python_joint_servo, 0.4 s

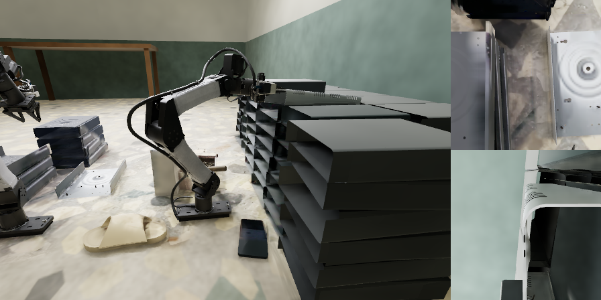R joints -50 54 68 -21 50 89, 75 -601 438, -17 -98 -8, -10 10 -99, 3. L joints 12 77 99 -85 7 12, 271 347 320, 47 -1 -88, -3 -100 0, 51. Camera -682 -289 514, 92 -14 -36, -15 -99 0
right.servo_j([-0.881, 0.949, 1.181, -0.371, 0.870, 1.558])
right.gripper.move(0.003)
left.servo_j([0.207, 1.340, 1.731, -1.492, 0.120, 0.207])
left.gripper.move(0.051)

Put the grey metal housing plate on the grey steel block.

right.servo_j([-0.912, 1.132, 1.723, -0.623, 0.849, 1.580])
right.gripper.move(0.000)
